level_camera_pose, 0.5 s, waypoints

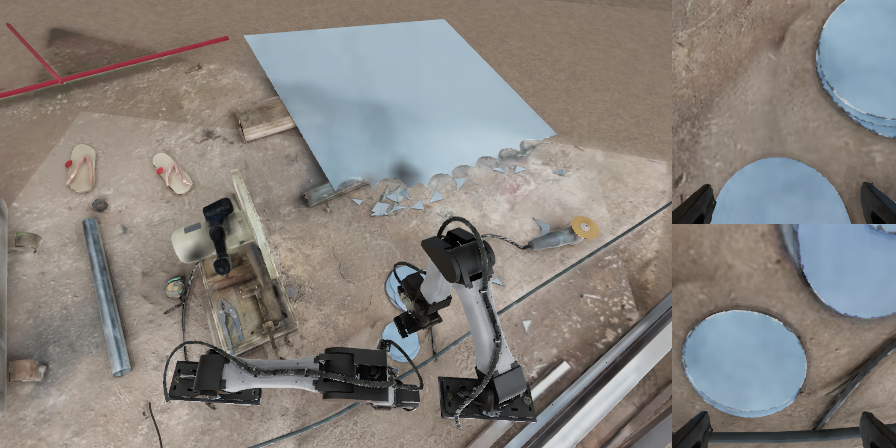R 265 1147 325, -1 100 1, 92 1 38, 93. L 129 1180 215, -1 80 60, 96 18 -22, 92. Camera 1224, 1 85 52, 100 -2 0
R566787331499600501592501538093 L532795304499580560596518478092

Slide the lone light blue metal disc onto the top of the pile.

R567788329501600498593500537093 L533794296496577564598515487093
